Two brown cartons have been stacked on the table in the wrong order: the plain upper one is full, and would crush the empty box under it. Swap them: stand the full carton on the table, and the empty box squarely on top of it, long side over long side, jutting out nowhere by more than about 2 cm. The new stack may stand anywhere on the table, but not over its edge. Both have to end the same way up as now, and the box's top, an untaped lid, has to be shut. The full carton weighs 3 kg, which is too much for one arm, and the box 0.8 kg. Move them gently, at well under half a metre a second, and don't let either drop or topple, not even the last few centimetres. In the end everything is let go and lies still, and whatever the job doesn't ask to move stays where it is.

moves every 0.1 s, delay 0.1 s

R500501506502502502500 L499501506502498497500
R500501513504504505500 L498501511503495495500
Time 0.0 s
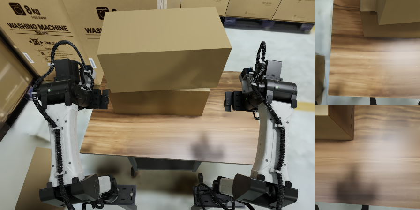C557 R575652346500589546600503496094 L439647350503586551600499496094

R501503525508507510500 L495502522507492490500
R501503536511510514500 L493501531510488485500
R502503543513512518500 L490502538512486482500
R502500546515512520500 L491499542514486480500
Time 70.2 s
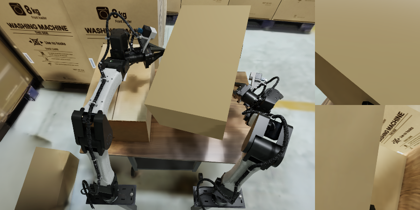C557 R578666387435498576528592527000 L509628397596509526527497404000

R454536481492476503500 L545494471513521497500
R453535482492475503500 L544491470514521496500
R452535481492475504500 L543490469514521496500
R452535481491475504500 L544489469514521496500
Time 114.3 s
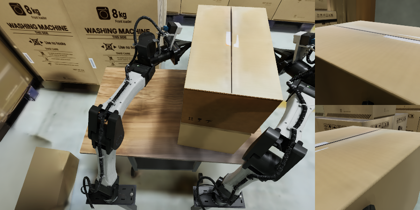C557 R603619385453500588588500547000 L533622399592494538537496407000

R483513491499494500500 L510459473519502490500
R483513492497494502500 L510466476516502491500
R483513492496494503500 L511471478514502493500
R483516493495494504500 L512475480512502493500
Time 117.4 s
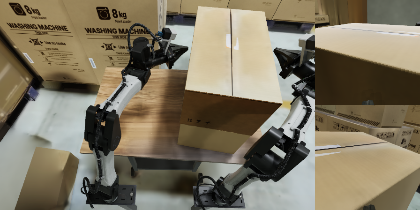C557 R604615379445496583582482553000 L528624396595492530530500405000

R550531508490511513500 L465490517502491496500
R551528508491512512500 L466492517501490496500
R551528509491513513500 L466491518502489496500
R548530510490514514500 L469490518503489496500
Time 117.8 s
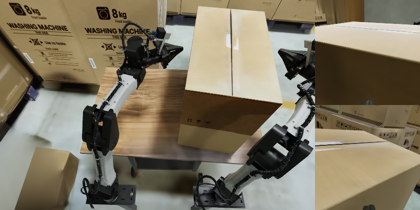C557 R607614378442497581580479556000 L524625396596493528528499404000

R548530511490514515500 L470489518503489496500
R549530511490514515500 L469489519503489496500
R551530511490514515500 L468489519503489496500
R551530511490514515500 L469489519503488496500
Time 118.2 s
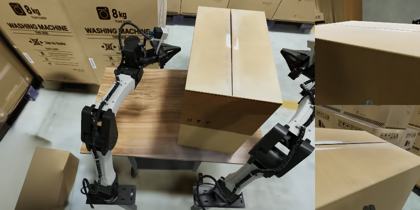C557 R609614377440497580579477557000 L522625396596493526526499403000

R548531512490514516500 L473489519503488496500
R546531512490515516500 L476489518503487496500
R544531513490515516500 L477489518503487496500
R545531513490516517500 L477489519503487496500
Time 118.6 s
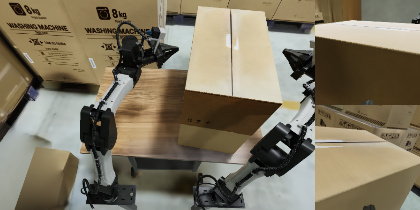C557 R610614377439498579577476559000 L520625396597493525525499403000

R545531513490516517500 L477490519503487496500
R545531514490516517500 L480491518503488496500
R541529514490515516500 L486492515502490497500
R531523513492514514500 L492494511502492497500
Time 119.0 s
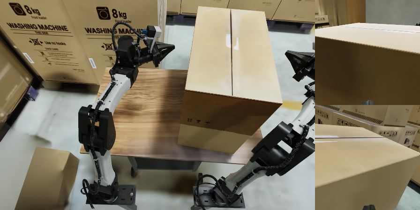C557 R615617377442498581580480557000 L516623398595491530530500405000

R520515511494511511500 L496496508501494498500
R513508508496509507500 L497498506500496499500
R510504506498507505500 L499499504
R507502504499505502500
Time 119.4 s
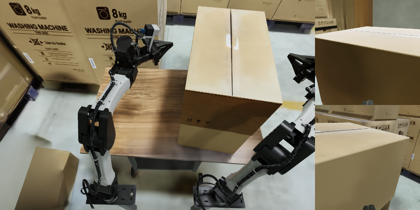C557 R620621379448497586585492551000 L515622401593489535535500406000

R503501502
R501499500
R499498499
R498497499
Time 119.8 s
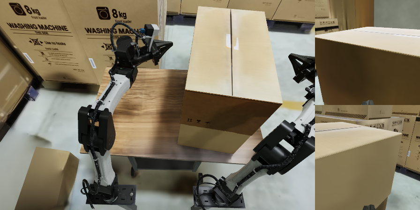C557 R622622380452498588588495548000 L514622401593489536536500407000

R498497498
R498497499
R498497499
R498497499
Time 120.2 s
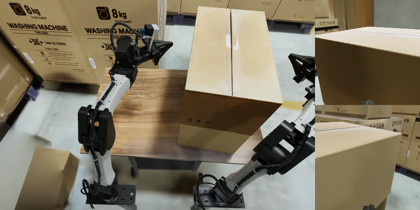C557 R622622380452498588588494548000 L514622401593489536536500407000

R498497499
R498497499
R498497499
R498497499
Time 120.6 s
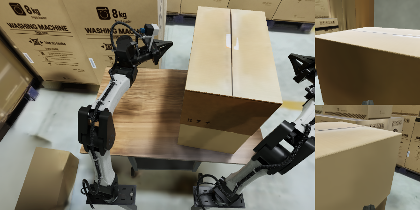C557 R622622380452498588588494548000 L514622401593489536536500407000

R498498499
R498498499
R501498498501499499540 L497501500501500500540
R504498497501499499540 L494501501501500500540
R508497497501499499540 L491501501500500500540
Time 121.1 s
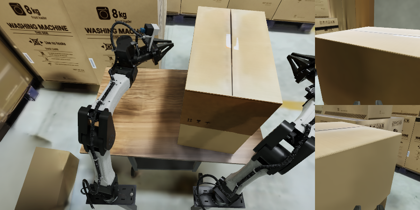C557 R622622380452497588588493548027 L514622401593489536536500407026

R511498497500499500540 L489501502500500500540
R509500499500499501540 L491501501501501500540
R509503500499499502528 L492501500500501500528
R510505500499499502511 L493501500500501500512
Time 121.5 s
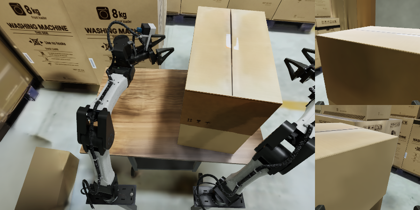C557 R624620379453497588588491547086 L511622402592489537537500407085

R510505501 L494501499500501499505
R510504500 L494500500
R509503500 L494500500
R507502500 L495500499
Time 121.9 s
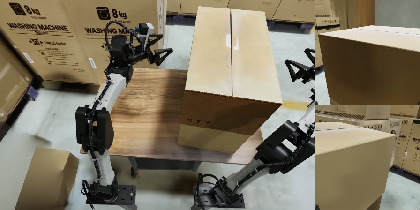C557 R626621379452497588588491547093 L509622403593490537537500407093

R506502501 L496500499
R504503501 L498500499
R503504502 L498500499
R504504502
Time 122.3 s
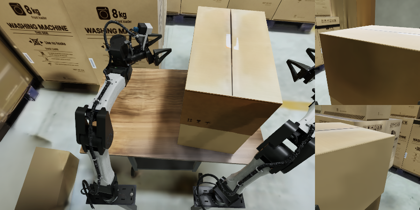C557 R627620378452497588588491547093 L508622403593490536537499407093

R504504502
R503504501
R502503500 L500502499
L500504500
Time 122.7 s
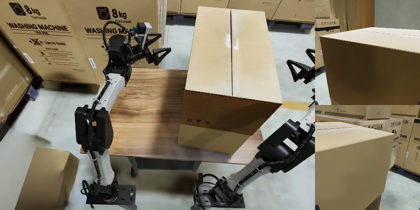C557 R627621379452497587587492548093 L508621402593488536536500407093

L500505500
L500504500
L500502500
hold
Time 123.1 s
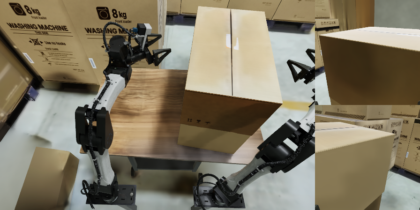C557 R627621379451497587587492548093 L508622402593488536536500407093

hold
hold
hold
hold
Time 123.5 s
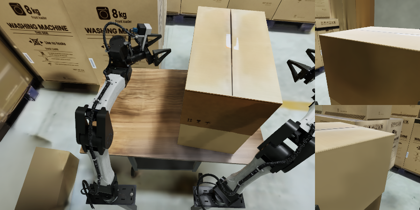C557 R627621379451497587587492548093 L508622402593488536536500407093

hold
hold
hold
hold
